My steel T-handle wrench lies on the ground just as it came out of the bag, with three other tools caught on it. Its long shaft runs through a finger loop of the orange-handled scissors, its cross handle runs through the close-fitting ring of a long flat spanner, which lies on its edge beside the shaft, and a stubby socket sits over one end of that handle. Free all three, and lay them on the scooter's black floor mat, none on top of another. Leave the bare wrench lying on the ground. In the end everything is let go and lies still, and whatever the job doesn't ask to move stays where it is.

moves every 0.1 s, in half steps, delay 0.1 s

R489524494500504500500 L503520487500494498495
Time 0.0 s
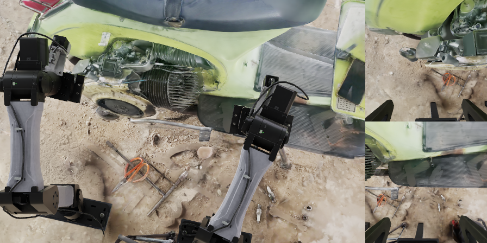C569 R547763346510589545598500479092 L423763375512590542597498477092

R477546487500506500500 L505540474499488494495
R465566479500510500490 L506558462500480492489
R464560477506514499490 L510550459506476491492
R469556480509518496494 L511546465510474490500
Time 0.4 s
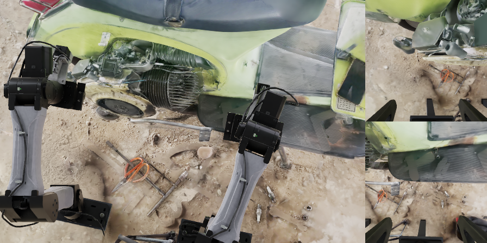C569 R542773343508591541598501479086 L423773370512592538598494483082

R474556483511520496493 L511548475510472490492
R474558483509522496493 L510554481508472490492
R476560483510522498500 L511556483508470490495
R476560483510524498493 L509558486508470490491
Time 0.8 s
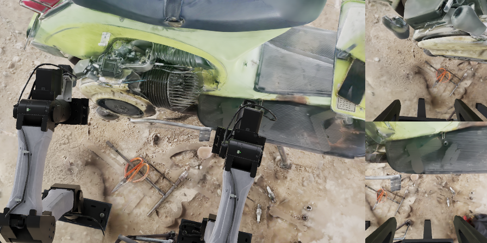C569 R536783339510591541597501476077 L425783364512592538599490492073

R475560481510524498493 L508558488508470490492
R476560483510524498500 L509558492508470490500
R476560483510526498493 L509560496508470490492
R478562482510526498493 L512560497508470490492
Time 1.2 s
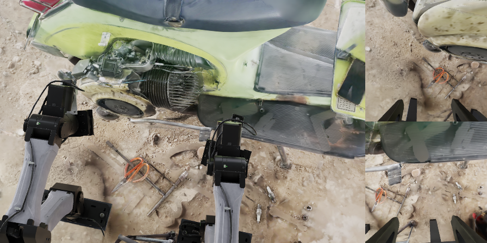C569 R528797333512591541595501470069 L428797358511592538599486505063

R478562482510526498500 L510560500508468490495
R478562482510528498493 L511560502508468490492
R478564484510528498493 L511560504506468491492
R479564486508528498500 L511560506506470491500
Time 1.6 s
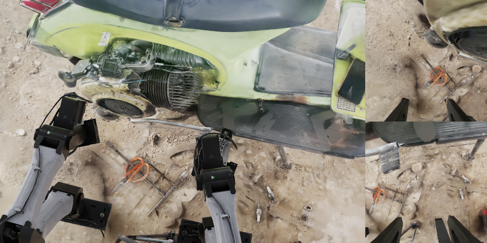C569 R521809329514591539594501465059 L430809355510592537597483517051

R481566488508530498493 L514562509508470490492
R480566492510530498493 L515564511508470490492
R478568492510530498500 L515564511506470491500
R479572496508530498494 L514564516506468491494
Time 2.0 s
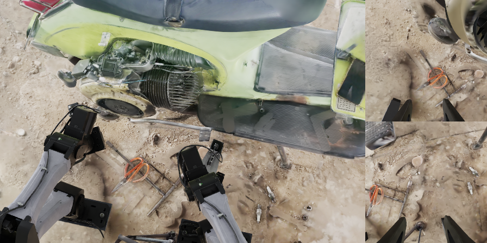C569 R515821325516591538591501460051 L432822353509593536594480529042

R478574501508530498494 L516566517504468491495
R478574505508530500500 L515568515504470491500
R476574511511528502500 L516568519506470491500
R475574516511528502500 L518568519506472491500
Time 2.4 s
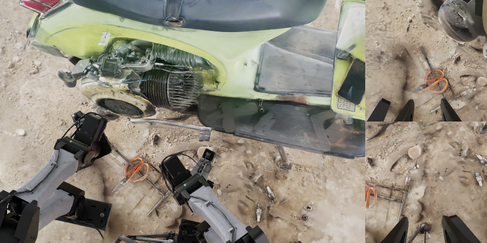C569 R510834322520592534588498452046 L435835352507594533589479541037

R472572520511526502500 L519566523508472488500
R471572529511524504500 L521566524508472488500
R471572535511522504500 L522566526508472488500
R473574536509520504500 L524564528510472488500
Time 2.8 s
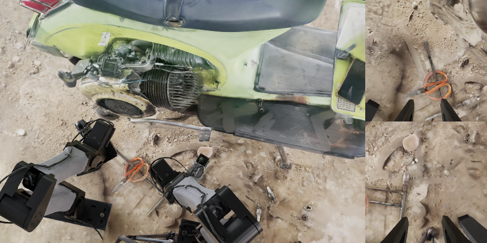C569 R506848323523593529583496444046 L437848351506595530583478552037

R472574541507518505500 L527564529510472488500
R468568552508518507500 L527564529510472488500
R462560559510516508500 L525558529510474488500
R466542552510512508500 L520538528512480489500
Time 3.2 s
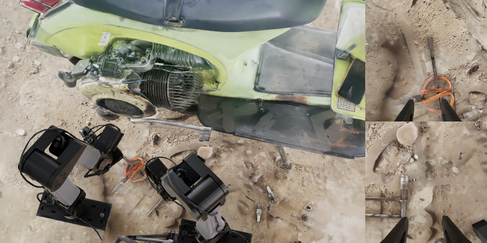C569 R503861327526593526579495439046 L440861351505596528576478561037

R478536541506510507500 L518528527512482489500
R487532534501510506500 L517524523510484492500
R491534526498510502500 L511530514505486495500
R492530520496508501500 L509526512503488497500
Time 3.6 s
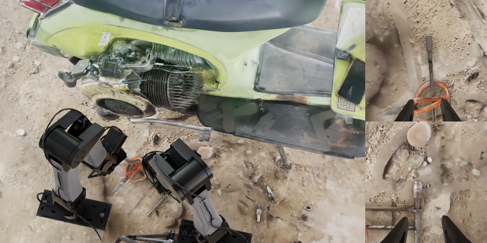C569 R499867333524593528577499436046 L442867352508595530570474566037

R495526515496506501500 L510520516505490497500
R498522511496506501500 L512514518507490496500
R501520506496506499500 L509514514505492497500
R501520504494504499500 L507514513504492499500
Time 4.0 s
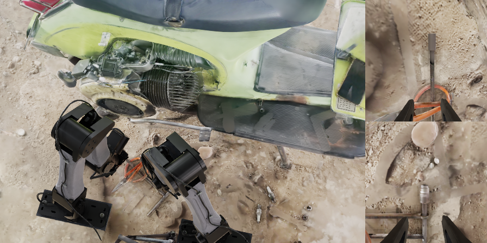C569 R497871337523593527575500434046 L443871352508595530566472570037

R501520506494504499500 L504516511502492500500
R501520506494504499500 L504516509502494502500
R504514501495504497500 L501510506
R505510495495502497500 L501506504
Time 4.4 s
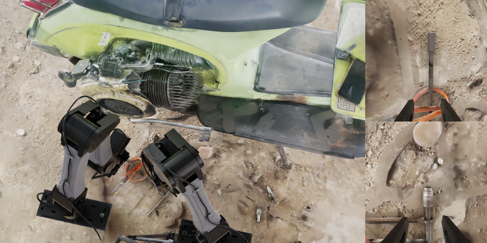C569 R496873338523594526574501433046 L444874353509595530564471571037

R507508492495502497500 L499502506
R507506492495502497500 L497502505
R507506492493502497500 L495502503
R508508490493502497500 L495504503
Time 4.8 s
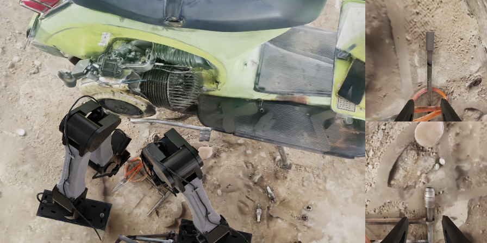C569 R496873339523594527574501433046 L445874354509595531564470571037

R508506490493502497500 L494504501
R508504490495502497500 L496502499
R507502492 L496502499
R507502492
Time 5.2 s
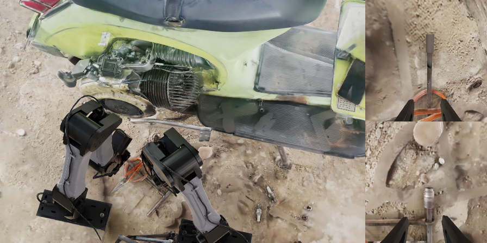C569 R496874339523594526574500433046 L444874354508594532564471571037

R505502493
R505500495
R503500497
hold
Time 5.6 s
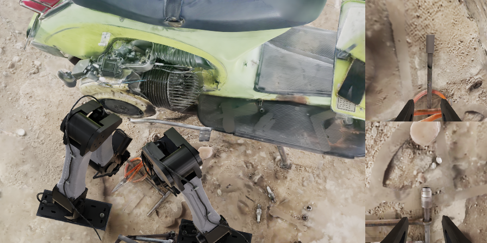C569 R497874338524594524574499432046 L444874354507594532564471571037

hold
hold
R505516505 L503514503
R508532509500498500500 L506528507
R506530509 L506526509
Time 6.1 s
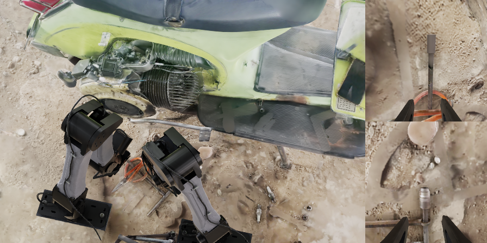C569 R497875338524594524573498432046 L444875354507595532564471572037

R498528519505494503500 L510522516
R490522529507490505500 L513514522507502494500
R490524529507490505500 L515516521505502495500
R491522526507490505500 L512514518505502495500
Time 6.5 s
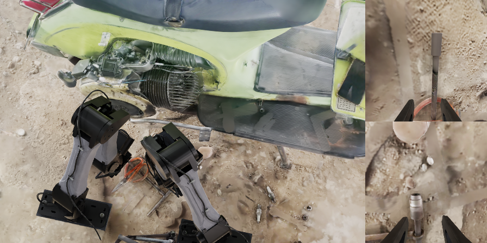C569 R500880337527594520572494431046 L444880354506595529564474572037

R491518524507492505500 L510512516505502495500
R490516522508492507500 L507512515503502495500
R490516522508492507500 L507512513
R490514522507492505500 L507510515
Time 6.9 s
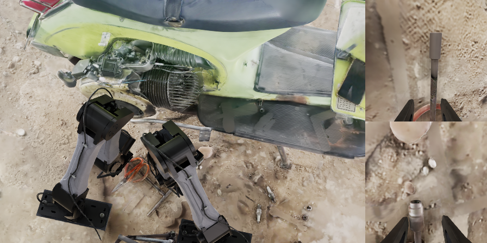C569 R501884338527594521572495431046 L445883355506595530564473572037

R490512521507492505500 L506510511
R488506521507492505500 L504506509
R490502519507494505500 L503502505
R489500517505494503500 L505498505
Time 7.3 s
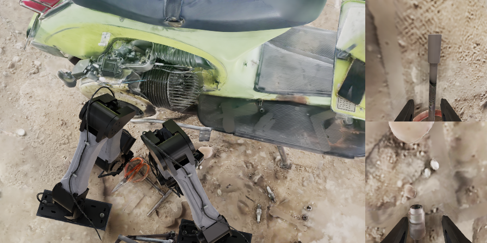C569 R501886339526594522573496432046 L445885357506595530564473572037

R491500514505494503500 L505498505
R491500514505494503500 L505498503
R494502509504494501500 L505498503
R493502508502494502500 L503498503
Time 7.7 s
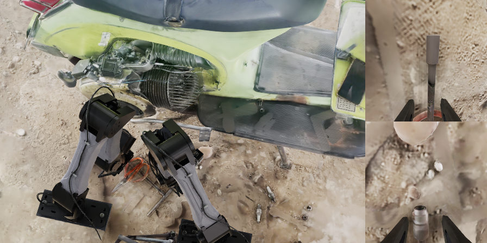C569 R501886340525594523573497432046 L446885357506595531564472572037

R495500505
R497500505
R497500503 L503500495
L503500495
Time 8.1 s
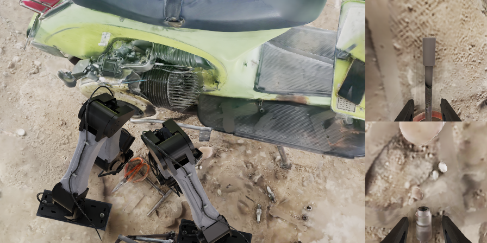C569 R500886340524594524575498434046 L446885358507595532564471571037

L501500496
hold
hold
hold
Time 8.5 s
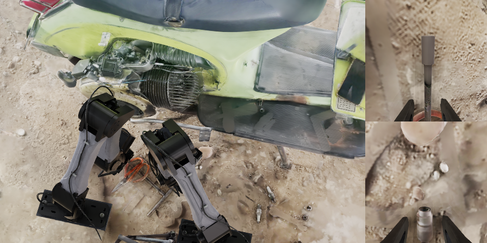C569 R500886341524594524575498434046 L446885358508595531564471571037

R500500500500500500493 L500502500502500500493
R500500500500500500493 L500504502502500500493
R500500500500500500488 L500506502500500502488
R500500500500500500492 L500508502500500502491
R500500500500500500488 L500506502500500502487
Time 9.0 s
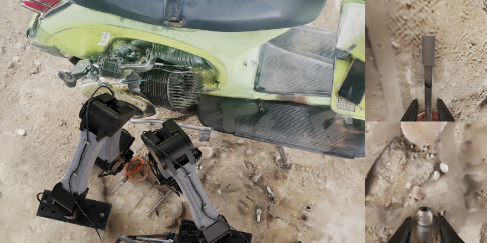C569 R500886341524594524575498434034 L446885358508595531564471571024

R500500500500500500492 L498506502500500502492
R500500500500500500472 L501502506500500500482
R500500500500500500476 L500502502500500502486
R500500500500500500483 L498504498498500502493
